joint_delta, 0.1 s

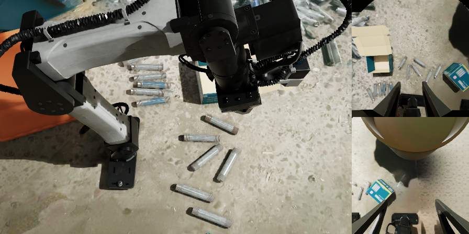R joints -12 78 97 -84 -6 -12, 277 -273 307, 44 0 -90, 1 -100 0, 94. L joints 7 76 88 -81 0 2, 268 261 271, 37 4 -93, 9 -100 0, 43. Camera 145 1 750, -1 42 -91, 100 3 0

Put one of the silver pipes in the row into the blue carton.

L448482428559437355499
